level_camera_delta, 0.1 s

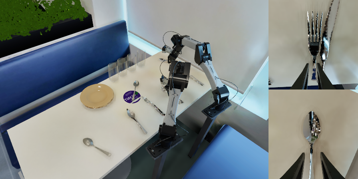R 316 878 1235, -29 94 16, 48 0 88, 42. L 264 883 832, 0 100 2, 80 -1 60, 22. Camera 901, 0 71 71, 100 0 0

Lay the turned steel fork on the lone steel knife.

R500500500500500500499 L500500500500500500478
